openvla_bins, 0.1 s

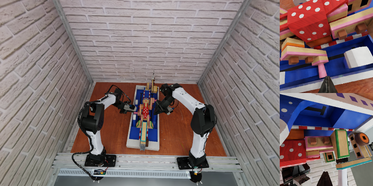R 110 150 809, -58 73 36, 28 60 -75, 0. L -61 151 908, 72 50 48, -31 85 -43, 0. Camera 890, 1 -63 -78

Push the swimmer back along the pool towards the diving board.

128 131 129 126 126 133 0 128 128 128 128 128 128 0
